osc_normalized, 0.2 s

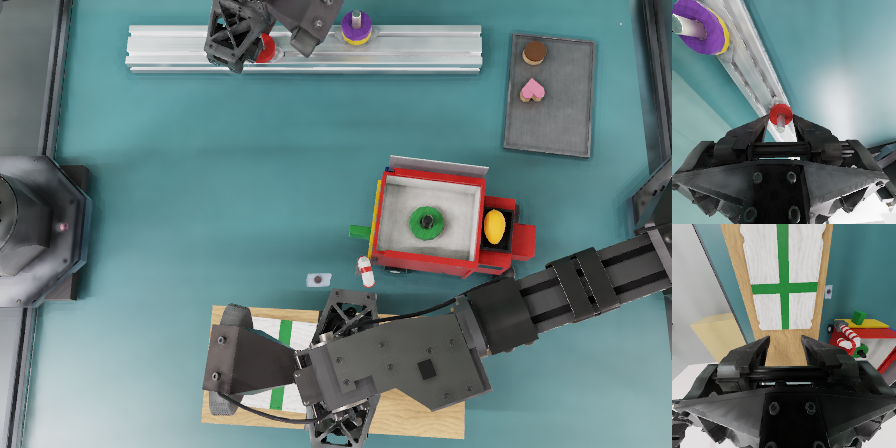R -176 6 134, 0 0 -100, 99 -11 0, 53. L 258 131 53, -1 1 -100, -92 39 1, 40. Camera -167 -9 796, 23 4 -97, 1 -100 -4

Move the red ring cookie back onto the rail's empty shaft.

[0.000, 0.000, 0.000, 0.000, 0.000, 0.000, -0.43, -0.004, -0.005, -0.001, 0.000, 0.000, 0.000, 0.26]
